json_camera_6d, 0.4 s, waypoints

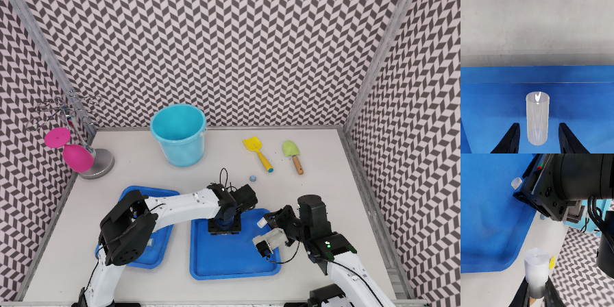R 115 196 807, -57 -5 82, -42 -84 -34, 15. L -19 253 899, -1 51 86, 100 -4 3, 41. Camera 881, -1 -64 -77
{"right": {"position": [0.115, 0.196, 0.807], "rotation": [-0.711, 0.538, -0.454, -0.418, -0.841, -0.343], "gripper": 0.015}, "left": {"position": [-0.019, 0.253, 0.899], "rotation": [-0.049, -0.861, 0.507, 0.999, -0.038, 0.033], "gripper": 0.041}}

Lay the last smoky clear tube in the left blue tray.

{"right": {"position": [0.115, 0.196, 0.807], "rotation": [-0.710, 0.538, -0.454, -0.418, -0.841, -0.343], "gripper": 0.013}, "left": {"position": [-0.020, 0.261, 0.907], "rotation": [-0.041, -0.863, 0.504, 0.999, -0.035, 0.023], "gripper": 0.042}}
